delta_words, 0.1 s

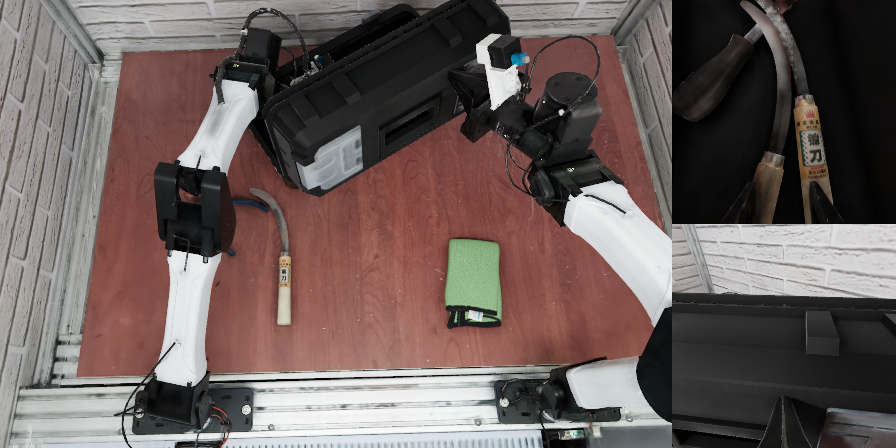R 169 632 455, -63 19 75, 77 2 64, 0. L -46 869 540, 62 76 17, 45 -17 -88, 37. Camera 915, -2 94 33, 100 2 0

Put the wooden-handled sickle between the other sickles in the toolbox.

R right 0 L up 3 tipaway 0 open 1
